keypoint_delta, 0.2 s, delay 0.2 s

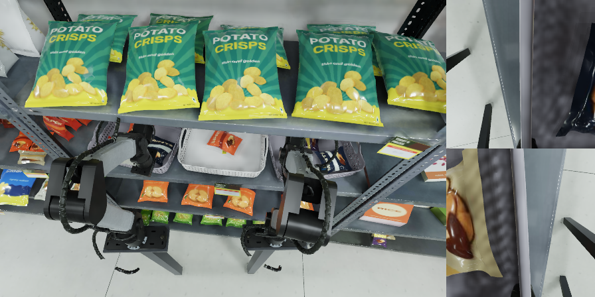R 254 820 399, 27 95 15, 2 15 -99, 3. L -287 812 443, -9 98 19, 21 -16 96, 3. Camera 865, -1 84 55, 100 1 0

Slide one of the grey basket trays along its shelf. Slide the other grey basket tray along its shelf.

R551495468483496521497495533 L447499476525501499514500513
